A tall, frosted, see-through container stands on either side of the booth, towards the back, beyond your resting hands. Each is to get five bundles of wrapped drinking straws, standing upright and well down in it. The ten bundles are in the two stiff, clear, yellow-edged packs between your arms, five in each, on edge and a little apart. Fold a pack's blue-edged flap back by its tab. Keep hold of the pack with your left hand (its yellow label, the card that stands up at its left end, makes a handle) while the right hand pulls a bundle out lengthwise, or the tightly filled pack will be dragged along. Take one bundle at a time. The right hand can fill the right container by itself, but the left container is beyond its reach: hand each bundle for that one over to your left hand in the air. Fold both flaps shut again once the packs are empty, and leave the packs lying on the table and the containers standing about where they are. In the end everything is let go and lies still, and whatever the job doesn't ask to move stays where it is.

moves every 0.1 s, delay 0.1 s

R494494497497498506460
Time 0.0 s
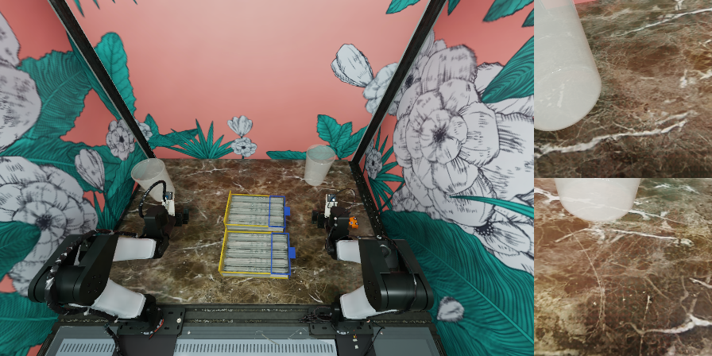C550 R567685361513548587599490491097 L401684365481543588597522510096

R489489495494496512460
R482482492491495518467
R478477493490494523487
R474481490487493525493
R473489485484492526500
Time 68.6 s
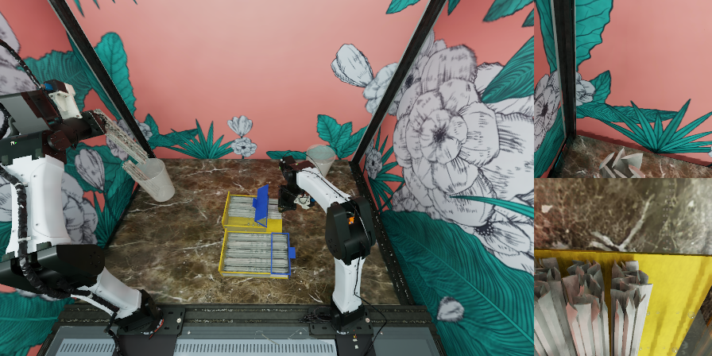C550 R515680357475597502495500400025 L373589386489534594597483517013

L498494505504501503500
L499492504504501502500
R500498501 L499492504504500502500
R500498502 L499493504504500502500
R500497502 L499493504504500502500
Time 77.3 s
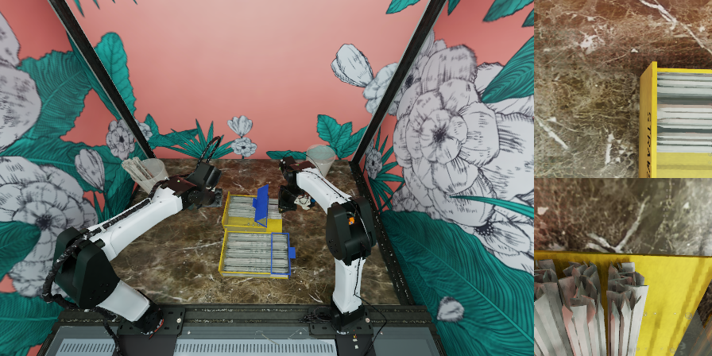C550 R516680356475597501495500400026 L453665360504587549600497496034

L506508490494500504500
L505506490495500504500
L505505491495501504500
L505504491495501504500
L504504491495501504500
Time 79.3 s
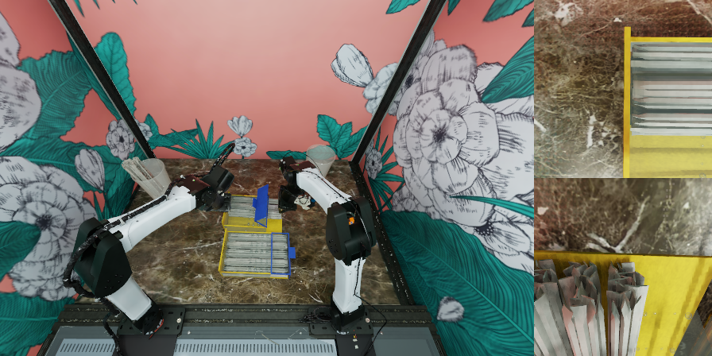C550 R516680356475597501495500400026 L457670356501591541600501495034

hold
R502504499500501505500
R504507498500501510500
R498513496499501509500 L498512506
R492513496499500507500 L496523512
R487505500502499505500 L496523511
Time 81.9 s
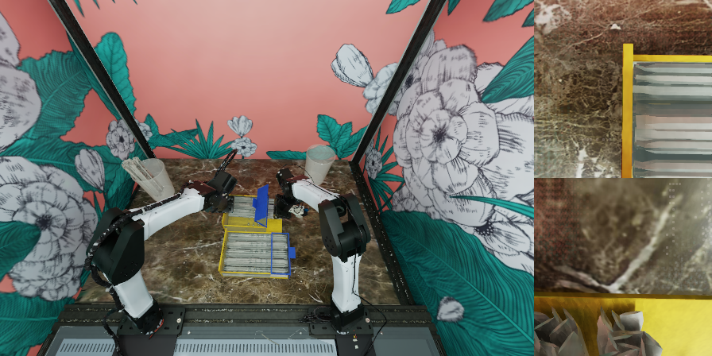C550 R510695356468595503493500400015 L458682362501591542600501495023

R499502499499500500495 L501500500500500500495
R500502499499500500495 L500500500500500500495
R500502499499500500495 L500499500500500500495
R500502499499500500495 L500499500500500500495
R500501499500500500495 L500499500500500500495
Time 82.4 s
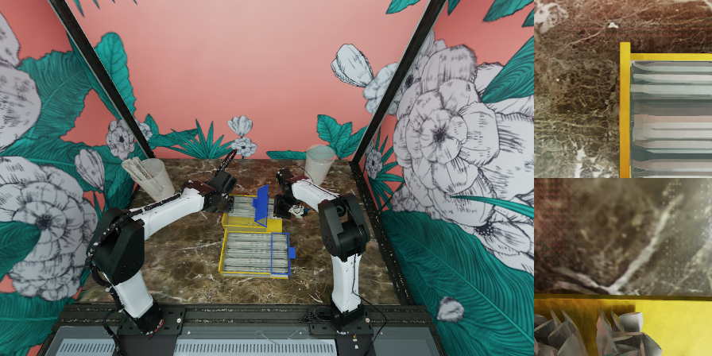C550 R510695356467594502493500400008 L458682362501591541600501495015

R500501499500500500495 L500499500500500500495
R500501499500500500495 L500499500500500500495
R500501499500500500507 L500499500500500500495
L500499500500500500495
L498499500500499501495
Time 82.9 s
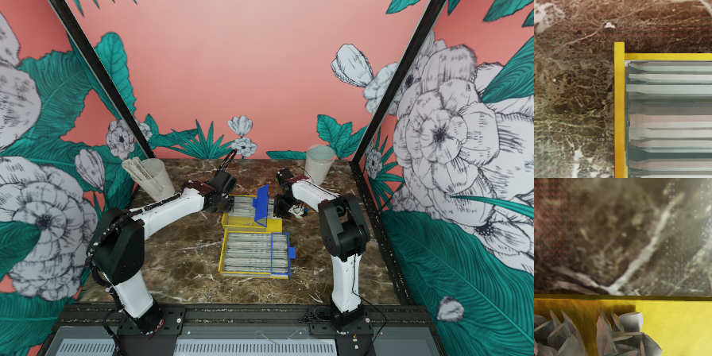C550 R510695356467594502493500400008 L458682362502591541600500494005

hold
hold
R502499499499500496500 L499499500500499501507
R503498499499500493500
R503498499499500493500
R503498499499500494500
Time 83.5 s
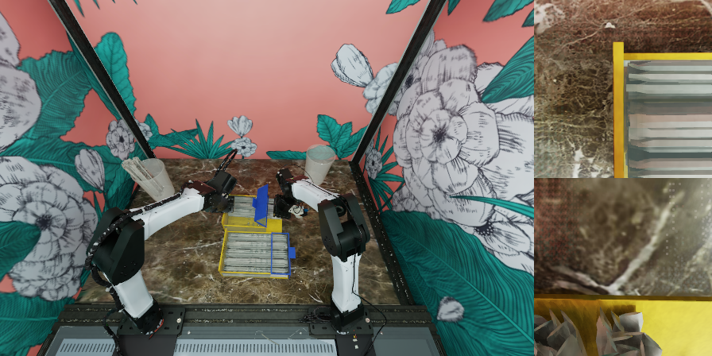C550 R510695356468595502493500400008 L458682362502591541600501494005

R504498498499500494500
R504498499499499495500
R503498500500499496500
R503498500500500497500
R503498500
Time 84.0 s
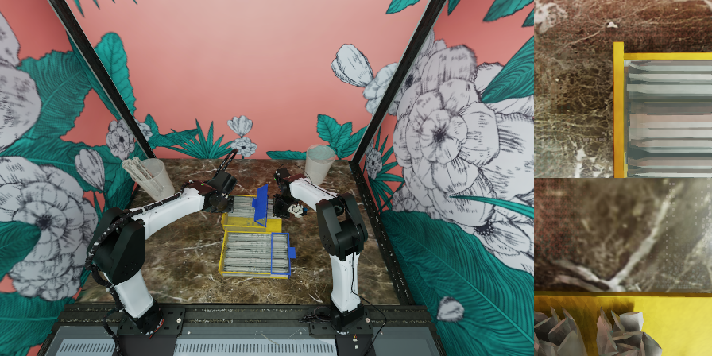C550 R510695356470596501493499400008 L458682362501591541600501494005

R503498500
R503499500
R503499500
R503499500
R503499500
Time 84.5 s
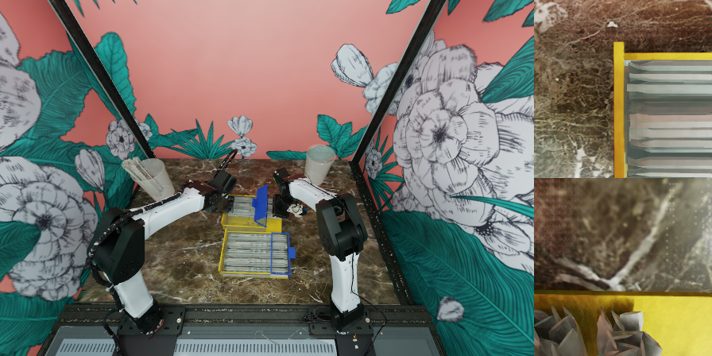C550 R510695356472596502493500400008 L458682361501591541600501495005

R503499500
R502499500
R502499499
R501499499
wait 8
R508496497
R515494496501500499500
R525492494 L501499501
R535491493
R542490494501499498500 L498499502
R545491495 L496499504
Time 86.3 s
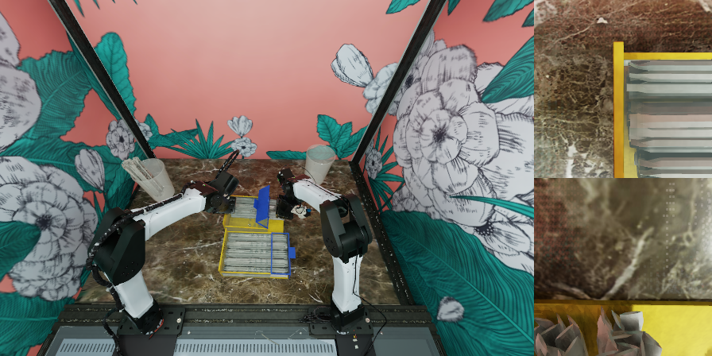C550 R515694355472596501493499400008 L460682361503591540600500493005

R547491496 L496497504501498501500
R550491496501499497507 L498495504502498501500
R551492496500499496500 L497495503502498501500
R553493495500499496500 L496496502502498502500
R554494495500499495500 L495497502502498502500
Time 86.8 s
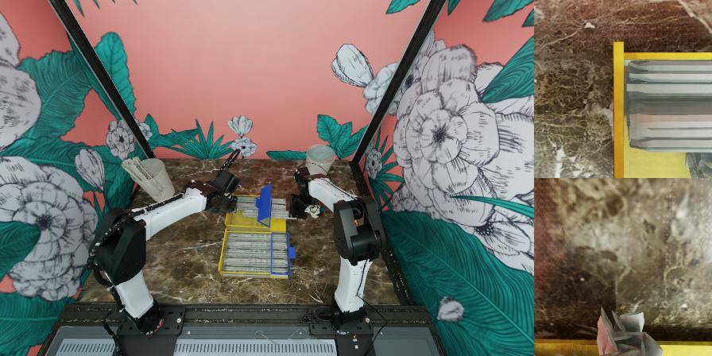C550 R528692354471596502493500400009 L462682361506591541600497492005

R556494495500499494500 L494497502501498503500
R557495496501499493500 L491498501500497504500
R559495496501499493500 L489499499500497504500
R560494498502499492500 L485501499500497505500
R562492500504499492500 L482502500500496505500
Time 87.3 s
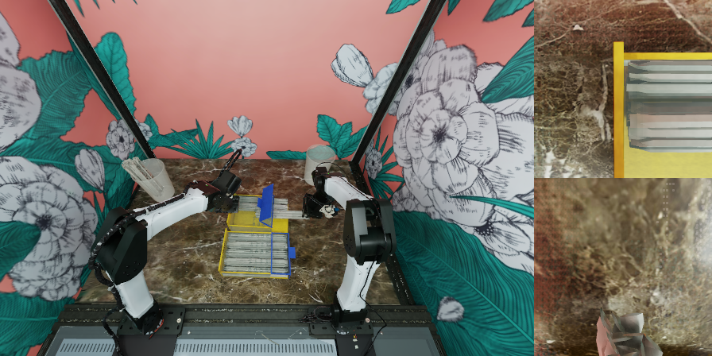C550 R544691353470595499492497400009 L464681361507591541600496491005

R561494502504498492500 L483502500500497505500
R557495504505497493500 L484502500500497505500
R538494505505496495500 L491501500500498502500
R517493509506495499500 L504501498
R504493511506495500500 L506500497
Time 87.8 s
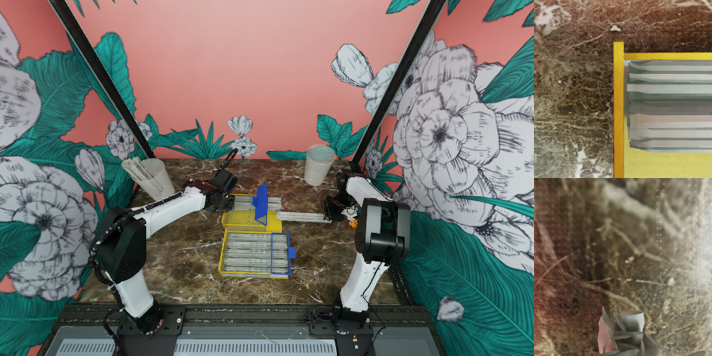C550 R564691350478598497490495401009 L458682362500591541600502497005

R500494512506496501500 L506500497
R502480513510497502500 L506500497500502499540
R503465515514498504500 L506501497500502499540
R502461516515498504500 L506501497500502499524
R501450521519498504500 L504479489499498493500
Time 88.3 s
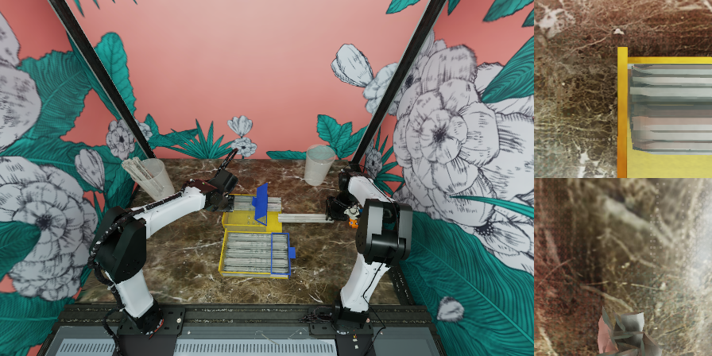C550 R566687349479598499493497400009 L458682363499591542600503497044

R498445525522497504500 L503458480498494488500
R495442527523496505500 L497447481497489482500
R493440529525496506500 L491443486497485479500
R492439531526496506500 L490450492496483478507
R491438531526496506500 L487459493494482479507
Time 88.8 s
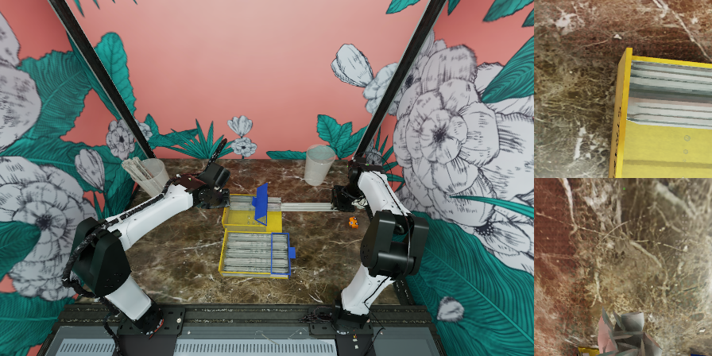C550 R567672354480597515495514401009 L456667360507590544599488508046

R486437533527496507500 L489462492493483478506
R481436535529495507500 L492460491493484478500
R472439533529495506500 L492456492494484477505
R466441534529495506500 L492454492495484477500
R457449533527496506500 L494457491495484476500
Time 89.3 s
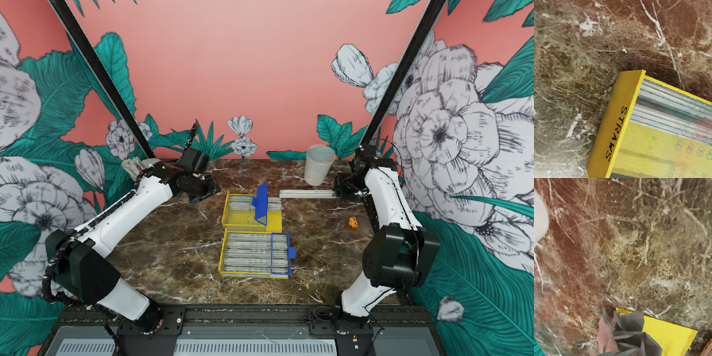C550 R564656359477592532497532405009 L450653361517588543589467532055

R454457532525497506500 L495459491495484476500
R451464529523498505500 L499461491495484476505
R450471526521499505500 L502463493495484476505
R465476523517500505500 L504472493496490482500
R466477523517501505500 L507474495497490482500
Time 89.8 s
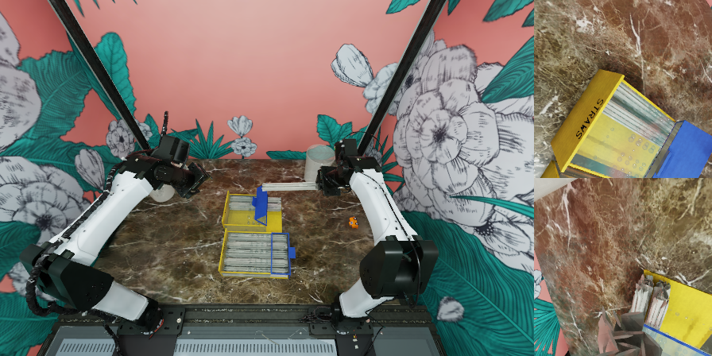C550 R544649364473586543502545411009 L446639361528584546567448554060

R463476524518501505500 L509473497498488480500
R470477523517501504500 L508476498499491483500
R462478522516499505500 L512476498499490482500
R461479524516500506500 L517477499499489481500
R468481523515500505500 L516480500499492484500
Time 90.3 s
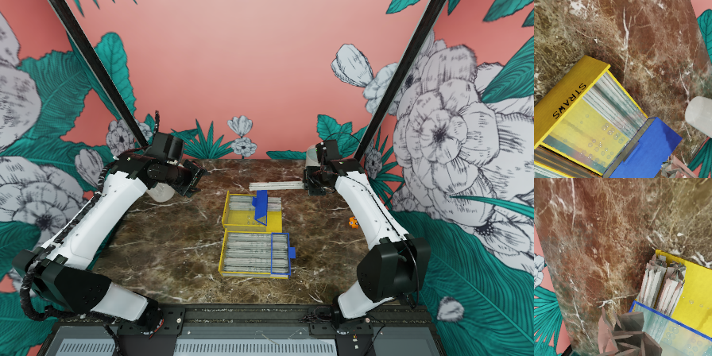C550 R535649365474585547502549413009 L447636360533582547551443564060

R461482523516500506500 L519481502500490482500
R458483524515500506500 L523482503501488481500
R465484523514500506500 L521483502501491484500
R462482523514499506500 L522487502500491484500
R465480524514500507500 L521491503499491485500
